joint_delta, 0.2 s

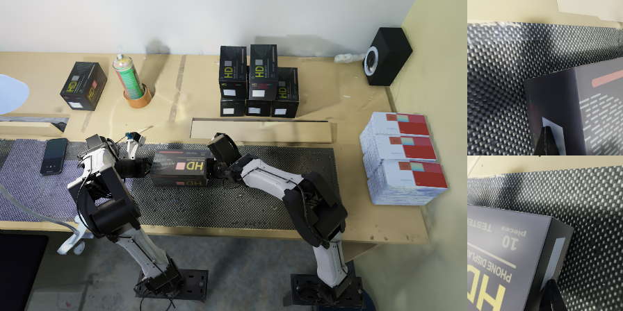R joints 44 117 80 -16 -6 39, 357 142 71, 35 49 -80, 21 -87 -45, 0. L joints 34 111 72 -47 38 38, 357 346 68, 40 -47 -78, -20 -88 43, 0. Camera -82 33 950, 49 3 -87, 4 -100 -1

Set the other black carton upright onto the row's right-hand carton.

R454441417612401392500 L390442420552561345500
